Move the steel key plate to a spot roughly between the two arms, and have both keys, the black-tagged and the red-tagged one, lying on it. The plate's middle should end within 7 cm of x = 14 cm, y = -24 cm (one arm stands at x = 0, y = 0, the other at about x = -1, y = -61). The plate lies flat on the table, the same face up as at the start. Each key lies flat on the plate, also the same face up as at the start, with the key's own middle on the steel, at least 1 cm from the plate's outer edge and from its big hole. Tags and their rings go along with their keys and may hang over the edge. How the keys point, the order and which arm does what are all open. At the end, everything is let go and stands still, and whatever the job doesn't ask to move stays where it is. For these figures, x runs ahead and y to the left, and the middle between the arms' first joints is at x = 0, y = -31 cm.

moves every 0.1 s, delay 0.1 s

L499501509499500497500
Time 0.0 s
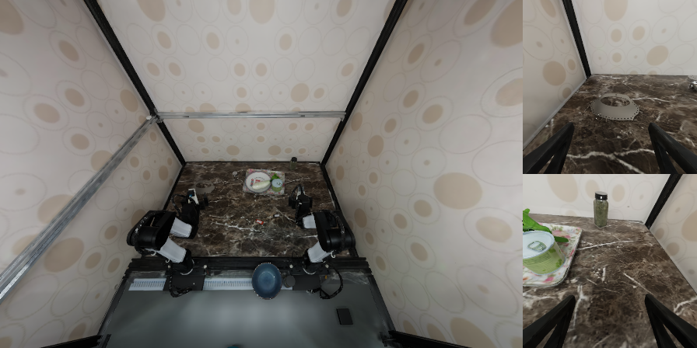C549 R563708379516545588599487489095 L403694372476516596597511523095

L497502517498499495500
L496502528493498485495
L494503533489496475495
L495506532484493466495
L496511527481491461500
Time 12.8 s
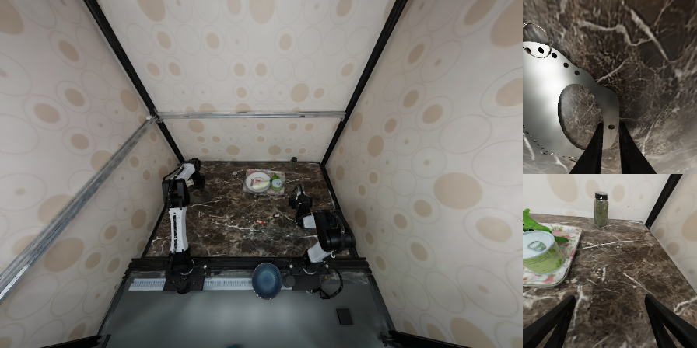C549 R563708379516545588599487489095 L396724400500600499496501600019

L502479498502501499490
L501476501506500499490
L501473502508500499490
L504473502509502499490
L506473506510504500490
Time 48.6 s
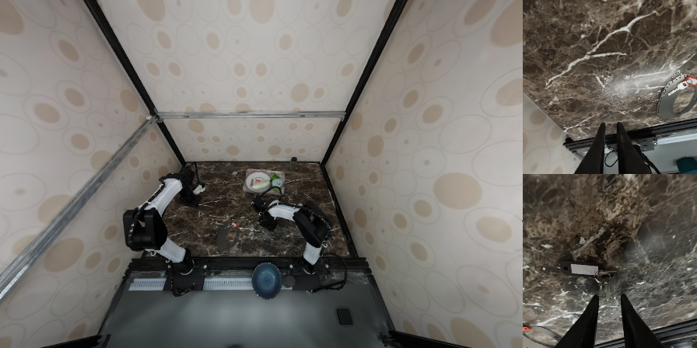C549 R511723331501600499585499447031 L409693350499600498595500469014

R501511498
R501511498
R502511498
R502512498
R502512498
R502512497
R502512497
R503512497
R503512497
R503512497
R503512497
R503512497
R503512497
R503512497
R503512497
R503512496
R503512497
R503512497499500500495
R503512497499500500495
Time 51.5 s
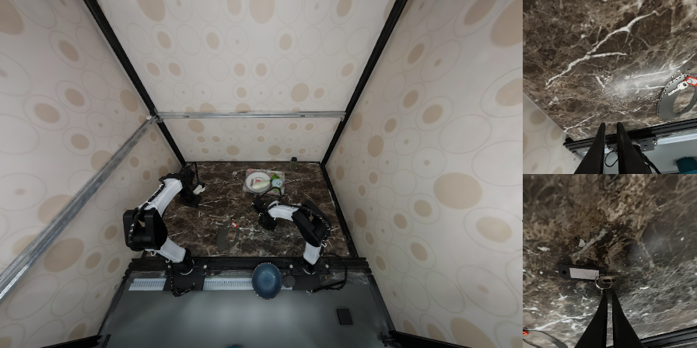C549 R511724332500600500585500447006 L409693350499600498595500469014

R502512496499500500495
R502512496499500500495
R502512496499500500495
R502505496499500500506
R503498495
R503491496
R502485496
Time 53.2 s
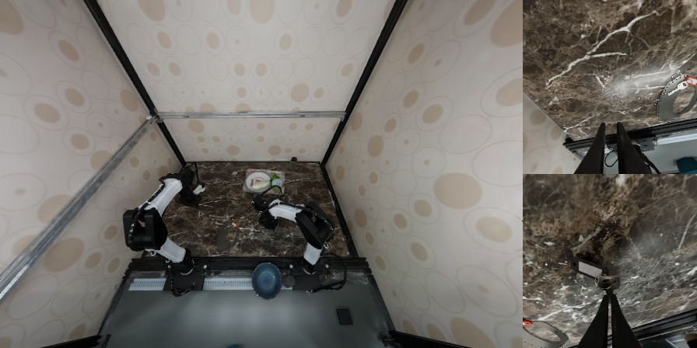C549 R511719331501600499585499447006 L409693350499600498595500469014

R499498499
hold
hold
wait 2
R494493499500498501500
R489485498500495501500
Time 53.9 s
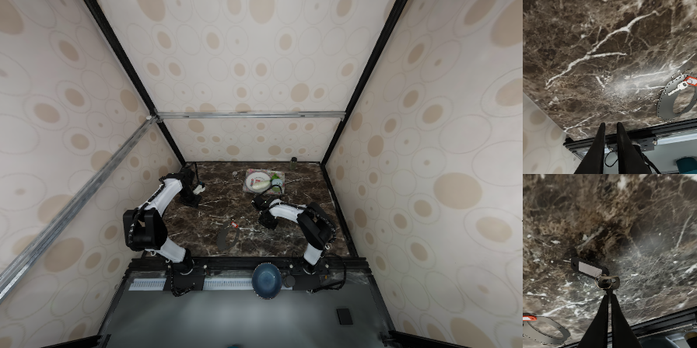C549 R511718331501600499585499448006 L409693350499600498595500469014

R478481497500485501500
R471481496500475500500
R472489494499465499500
R476500493498460497500
R481508492497457495500
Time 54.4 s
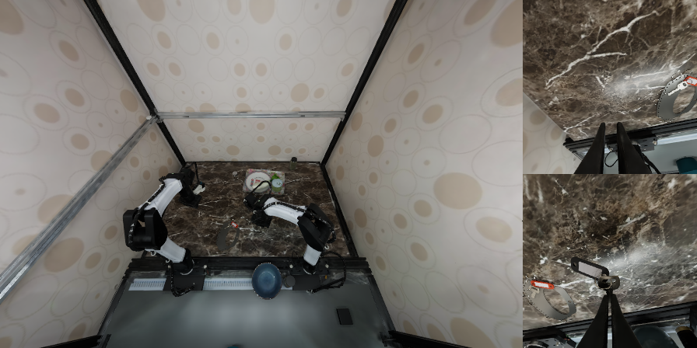C549 R498710330497600502598503479006 L409693350499600498595500469014

R481510493497455495500
R479508494498453497500
R478507496499453497500
R478508496499452497500
R477508496499452497500
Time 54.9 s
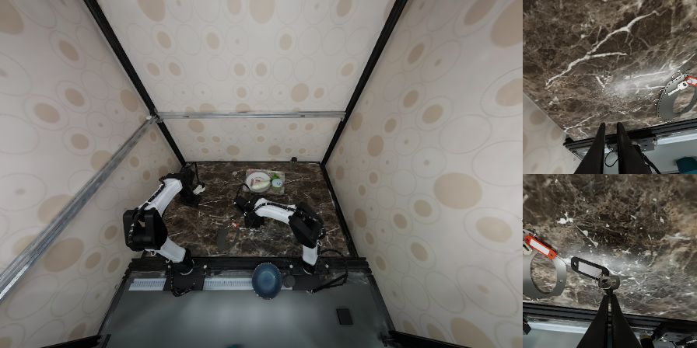C549 R490710328498600501596501527006 L409693350499600498595500469014

R477509496499452497500
R478509496499452497500
R477509496499452497500
R478510496499452497500
R477510496499452497500
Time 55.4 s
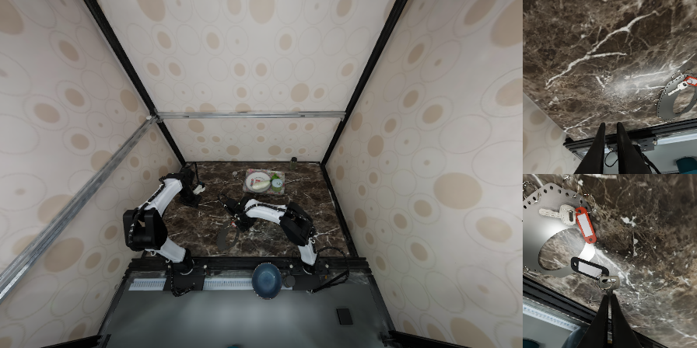C549 R478710326498600501562501578006 L409693350499600498595500469014

R478510496499452497500
R478510496499452497500
R478511496499451497500
R478511496499451497500
R478512496499451496500
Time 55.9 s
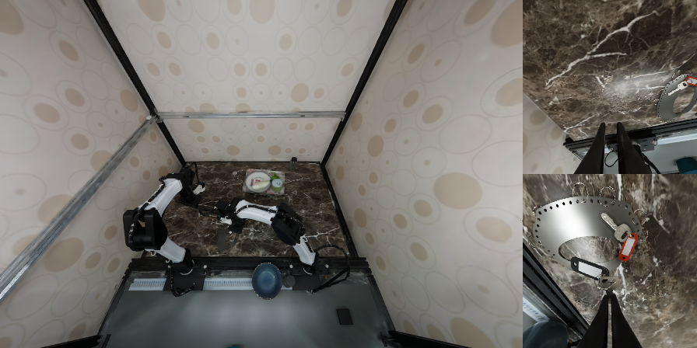C549 R469709325497600501516499599006 L409693350499600498595500469014

R479512496499452496500
R479512495499452496500
R480513495499451496500
R479513495499451496500
R475515494499452495500
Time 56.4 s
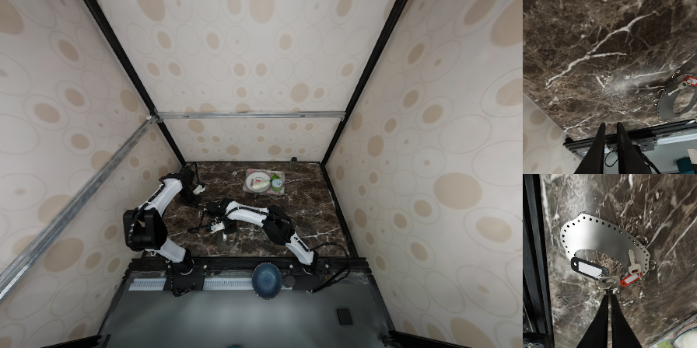C549 R457709324496600501460498592006 L409693350499600498595500469014

R471517493499452495500
R475527492499462495500
R483537492498472494500
R496538495498484493500
R500535498498491494500
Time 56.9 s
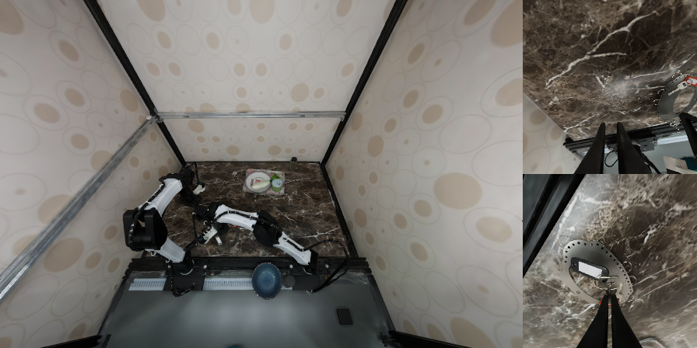C549 R446714322497600501427498568006 L409693350499600498595500469014

R503525500499495496500
R502519500499496497500
R502519500499497497500
R502518500499497497500
R502518500499497497500
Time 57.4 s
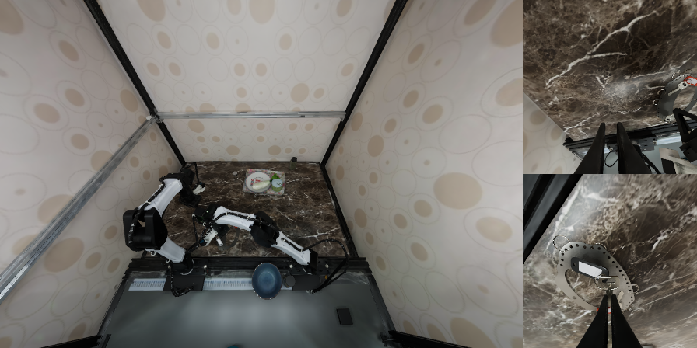C549 R446716322498600500425498566006 L409693350499600498595500469014

R502518500499498497500
R503517500499498497500
R503513500
R502507500
hold
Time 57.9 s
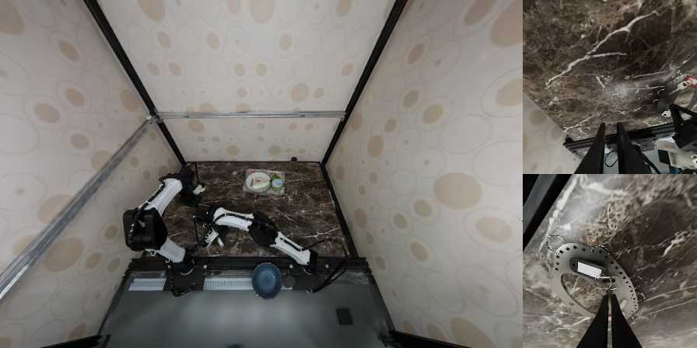C549 R446721322501600499423501564006 L409693350499600498595500469014

hold
hold
hold
R501504501502501502500
R501509502503501505500
R500507502505501507500
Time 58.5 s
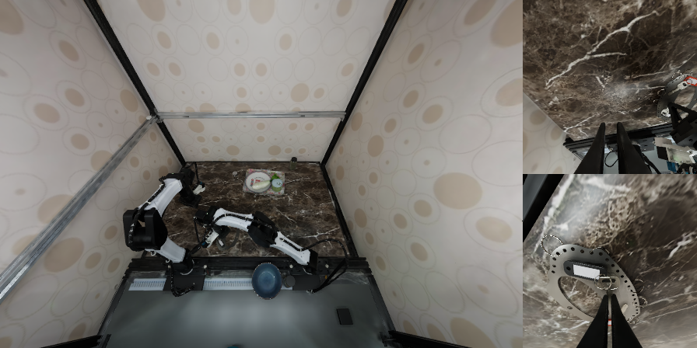C549 R447724321501600500423501564006 L409693350499600498595500469014

R496502503506501508500
R496503503505501506500
R496505503504501504500
R496505502503501502507
R496505502
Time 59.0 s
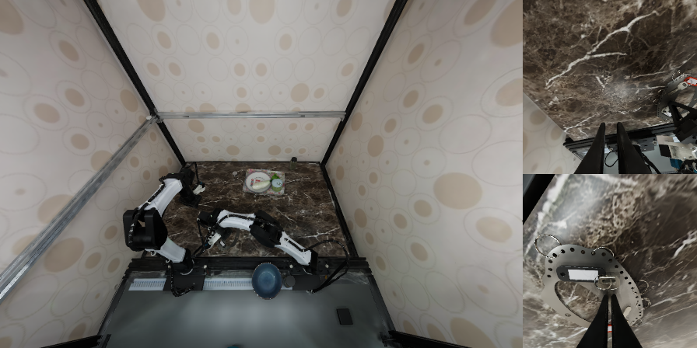C549 R448724321495600503423494564006 L409693350499600498595500469014

R497505502502501501514
R497504502
R498502501
R501501499500501499493
R501498499
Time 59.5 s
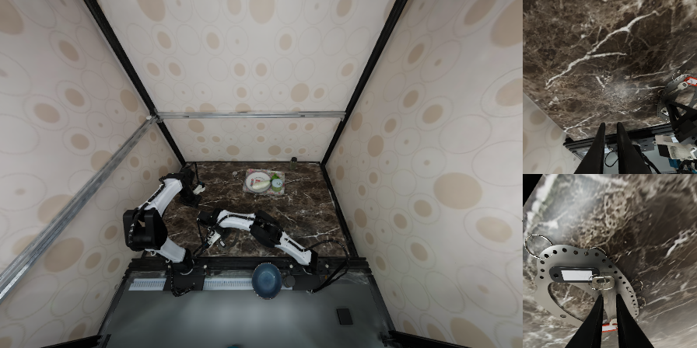C549 R447723322493600505423492564016 L409693350499600498595500469014

R500495500
R499492500
R499488500
R500483501
R502478501
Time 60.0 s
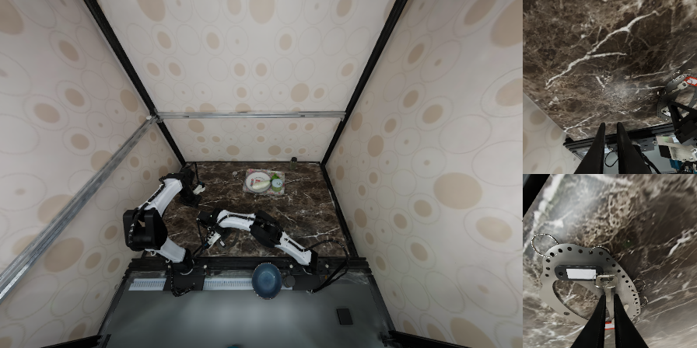C549 R447722322495600504423493564012 L409693350499600498595500469014

R513478503499501504500
R523477504498501508500
R530483504496500513500
R524486509495500519500
R505494509497500519500
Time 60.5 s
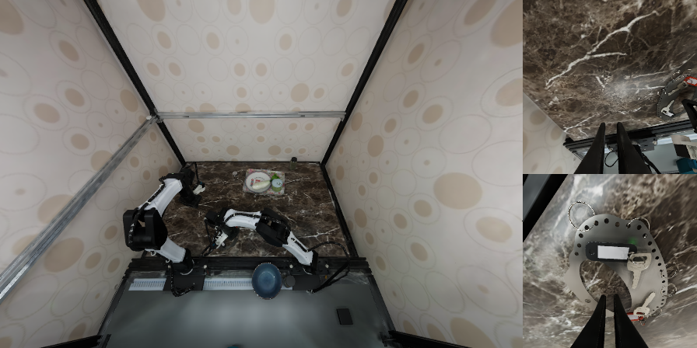C549 R461722322495600500424496565012 L409693350499600498595500469014

R489500506499499516500
R480499502500498513500
R482500499500498510500
R487502498500498508500
R490504497499499506500
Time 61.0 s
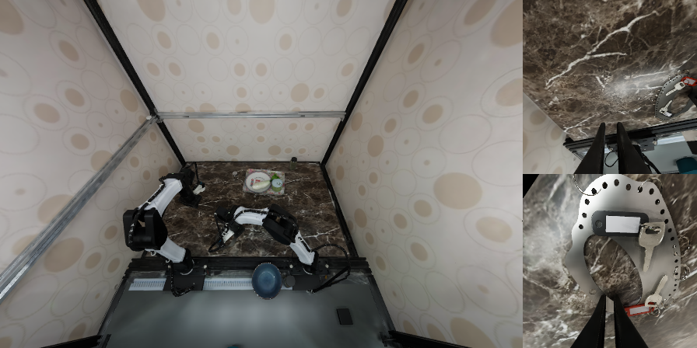C549 R461724324485599500425489565012 L409693350499600498595500469014

R492507496499499504500
R493509496499499504500
R495511496498499503500
R496513495
R497513495
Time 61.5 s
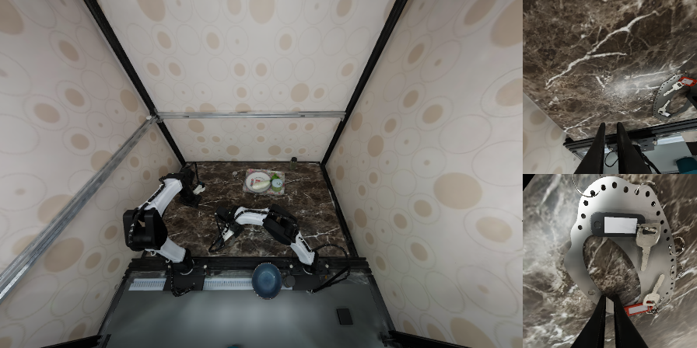C549 R460723325482598501425486565012 L409693350499600498595500469014

R498513495
R499513494
R500513494
R500513494
R500514494
R501514494
R501513494
R501513494
R501513494
R501513494
R501513494
R501513494
R501503494
R501493494
R500488494
R499483495
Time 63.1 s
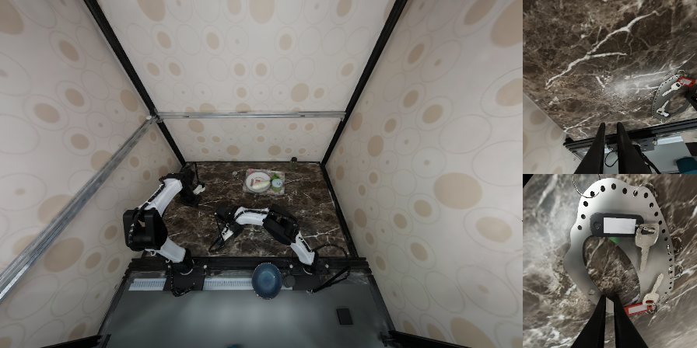C549 R460723325482598500425486565012 L409693350499600498595500469014

R493483495498500503500
R486483496499500507500
R483489496499500508500
R481494496499500509500
R483499497499500508500
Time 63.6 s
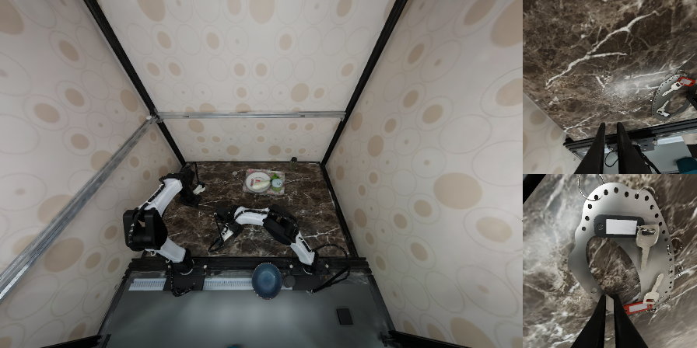C549 R458722325480598500425485564012 L409693350499600498595500469014

R487504496498500507500
R492509496498500505500
R494511495498500503500
R494510496498500503500
R495511495497500502500
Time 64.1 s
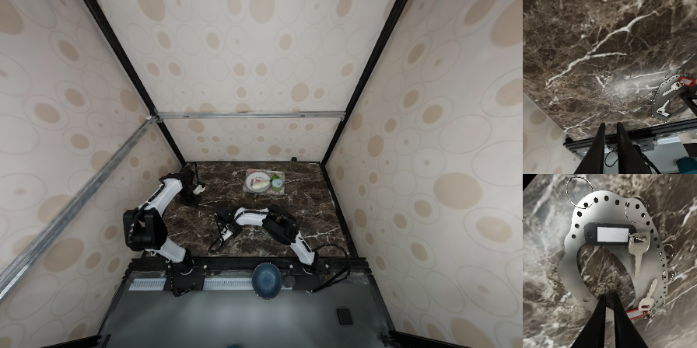C549 R457724325477597501425482564012 L409693350499600498595500469014

R496511495
R499511495497500500500
R504512495497500498500
R509512495497500496500
R515512495497500493500
R521512495498500490500
R526512495498500488500
R533513495498501485500
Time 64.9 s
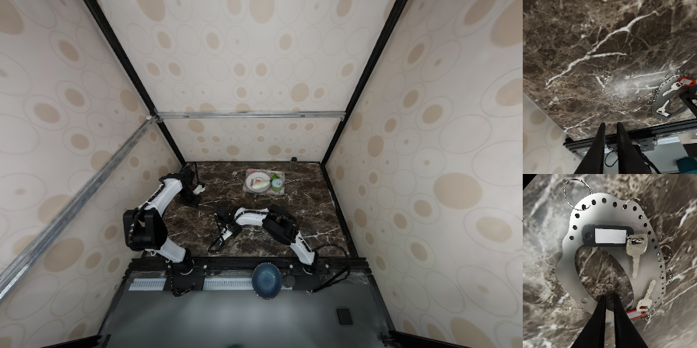C549 R456724325476597501425481563012 L409693350499600498595500469014

R539513495497501482500
R544513494497501480500
R542513493497500481500
R542513493497501481500
R543513494497501481500
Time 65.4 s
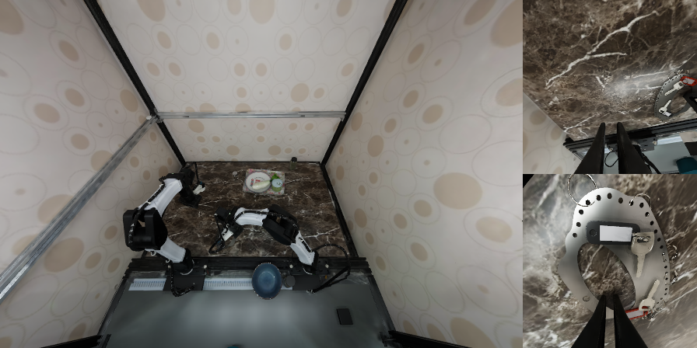C549 R459724325481598501424485563012 L409693350499600498595500469014

R544513494497501480500
R543513494497501481500
R542512494497501482500
R542513494497501482500
R542512494497502482500
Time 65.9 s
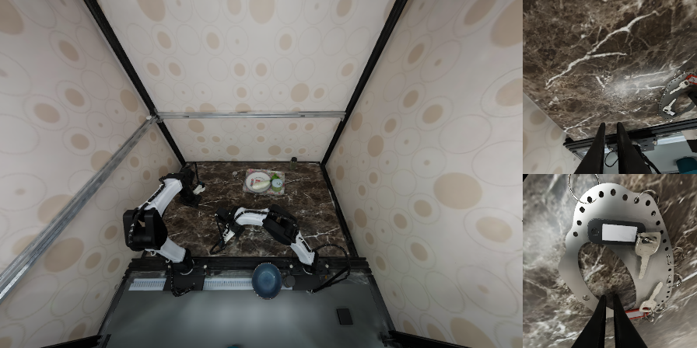C549 R463724325487599502423489563011 L409693350499600498595500469014

R541512494496502482500
R540512494496502483500
R537512494496502484500
R533512494497501486500
R531512494497501487500
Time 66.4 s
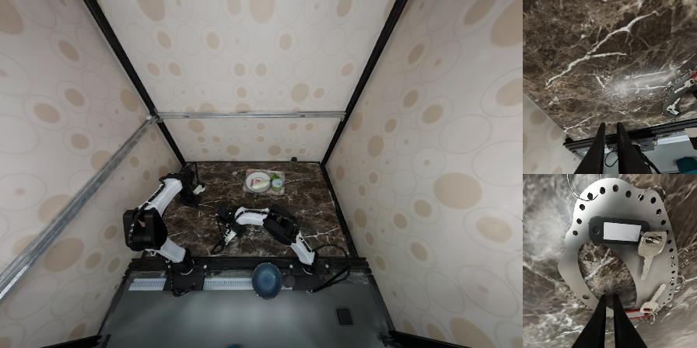C549 R466724325491600502423492563011 L409693350499600498595500469014

R530512494497501487500
R530512494497501487500
R530512494497501487500
R530511494497501487500
R530511495497501487500
R530511494497501487500
R530511494497501487500
R530512494497501487500
R530512494497501487500
R530511495497501487500
R500500500500500500500
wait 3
R501497501
R501493501
R501485501
R501478501
R500463501500500500513
R499450502501500501513
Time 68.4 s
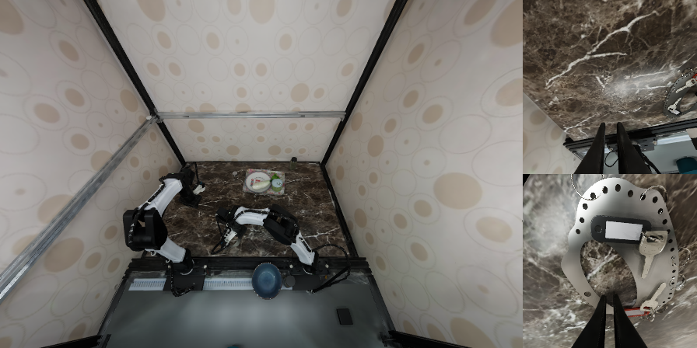C549 R467722325494600501422494563017 L409693350499600498595500469014

R501439503501500502532
R505433504501500503525
R507439503501500502524
R509449502500501502511
R509467500500501500506
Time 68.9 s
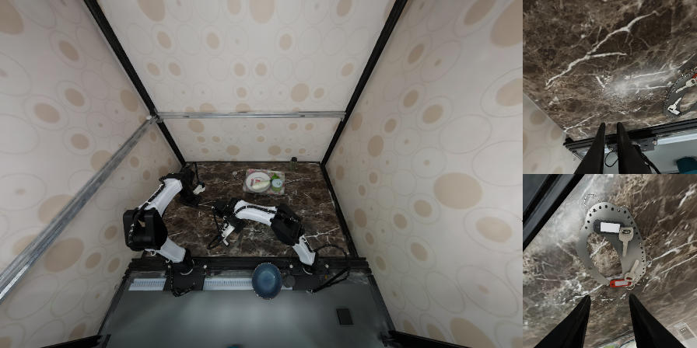C549 R466705326492600502422492563059 L409693350499600498595500469014

R508478499
R505482500
R501482501501500503500
R499482502501500504500
R498483502501500504500
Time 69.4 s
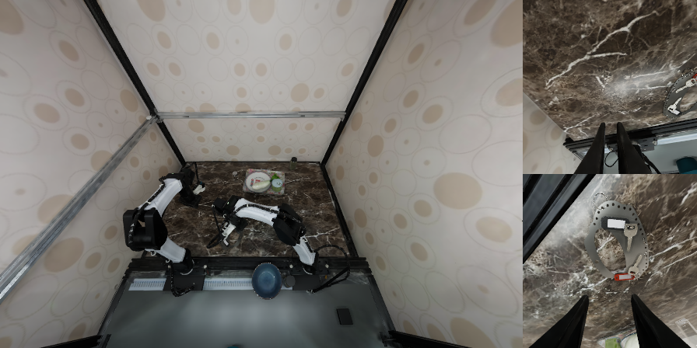C549 R468702326495600502422495563059 L409693350499600498595500469014

R498486502501500504500
R499493500
hold
R500503499
R500504499
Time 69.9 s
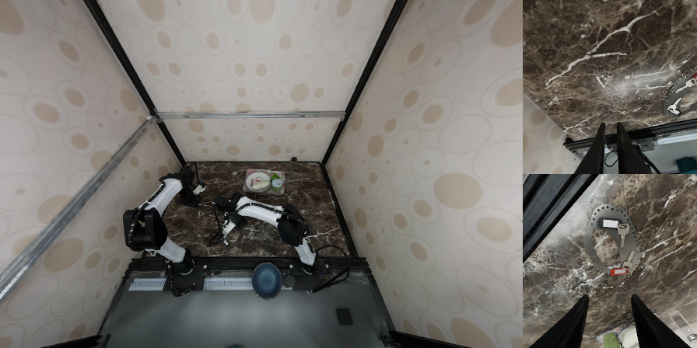C549 R468699326491600503422492563059 L409693350499600498595500469014

R500504499
R500504499
R500504499
R500503499
R500503499
R500503499
R500503499
R500503500
R499502500
hold
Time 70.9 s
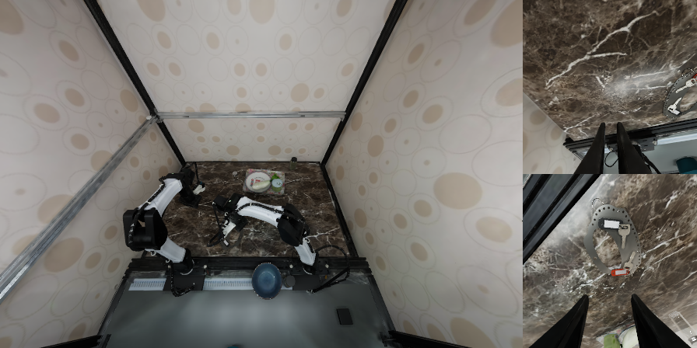C549 R468699326492600502422492563059 L409693350499600498595500469014

hold
hold
hold
hold
hold
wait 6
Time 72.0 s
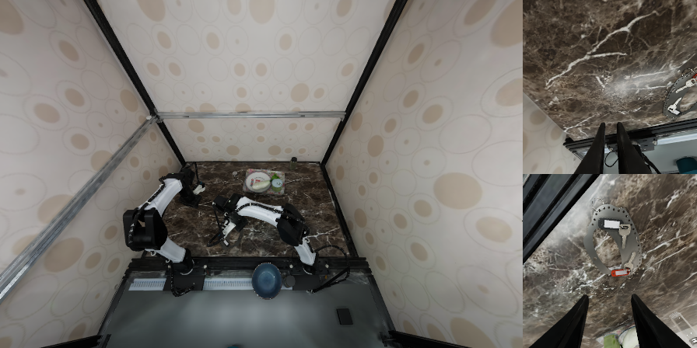C549 R468700326492600502422492563059 L409693350499600498595500469014

done
